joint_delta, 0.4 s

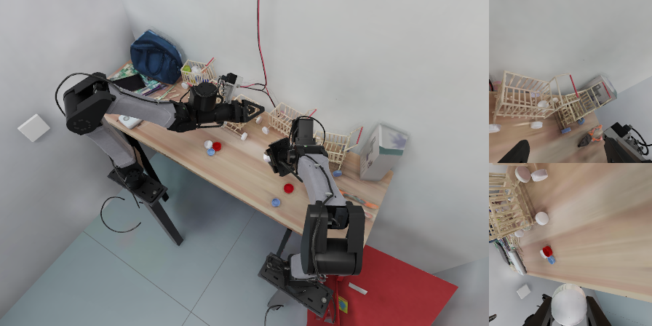R joints 31 83 57 -31 -24 66, 267 -64 138, 20 60 -77, -40 -67 -63, 32. L joints -36 82 40 31 4 -45, 355 46 215, 75 -63 -22, -33 -63 70, 72. Camera -186 -247 907, 44 27 -86, 53 -85 0

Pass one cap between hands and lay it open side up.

R421524628422249751490 L392519367872482333501
